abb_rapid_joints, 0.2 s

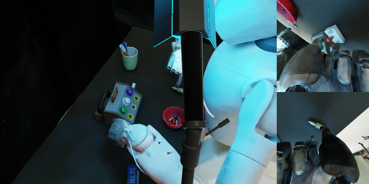R joints 108 -62 -47 110 -137 -12 30, 305 -187 69, 0 -5 -100, -21 -98 5, 40, tips -45 -76 199, -40 -123 198, -20 -80 96, 0 -81 91, 19 -87 80. L joints 28 -59 42 106 -100 7 -19, 432 158 75, 7 -50 -87, 99 13 0, 38, tips -44 77 199, -42 125 199, -19 77 100, 2 78 95, 21 84 84. Camera 150 739 984, 25 -63 -73, -93 -36 0
T_ROB_R: MoveAbsJ [107.6,-61.7,-46.7,109.8,-136.7,-12.3,30.0], vmax, fine, tool0;
T_ROB_R: g_MoveTo 40.2;
T_ROB_R: Set_thumb [-44.9,-75.6,199.3];
T_ROB_R: Set_index [-40.1,-123.0,197.9];
T_ROB_R: Set_middle [-19.6,-80.3,96.3];
T_ROB_R: Set_ring [0.3,-80.7,91.0];
T_ROB_R: Set_little [18.6,-86.9,80.2];
T_ROB_L: MoveAbsJ [27.7,-58.9,41.5,106.0,-99.6,6.9,-18.7], vmax, fine, tool0;
T_ROB_L: g_MoveTo 38.4;
T_ROB_L: Set_thumb [-44.3,76.8,198.8];
T_ROB_L: Set_index [-42.3,124.7,199.0];
T_ROB_L: Set_middle [-19.4,76.9,99.8];
T_ROB_L: Set_ring [2.4,77.9,94.8];
T_ROB_L: Set_little [20.5,83.7,84.0];

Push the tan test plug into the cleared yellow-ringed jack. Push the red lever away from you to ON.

T_ROB_R: MoveAbsJ [106.6,-61.3,-47.6,109.1,-137.9,-13.0,30.1], vmax, fine, tool0;
T_ROB_R: g_MoveTo 41.9;
T_ROB_L: g_MoveTo 41.1;
T_ROB_L: Set_thumb [-44.0,77.5,198.6];
T_ROB_L: Set_ring [2.4,78.0,94.7];
